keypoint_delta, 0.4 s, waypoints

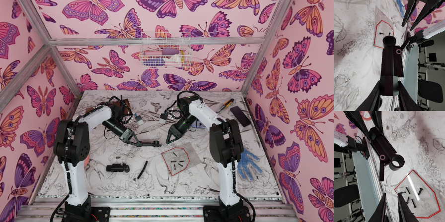R 5 753 413, -61 67 -41, 35 70 62, 19. L -147 770 409, 76 51 -39, 26 -80 -55, 30. Camera 884, 0 78 62, 100 1 0

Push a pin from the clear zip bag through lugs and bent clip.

R492500468544546511537526519 L437485505504521543517474508
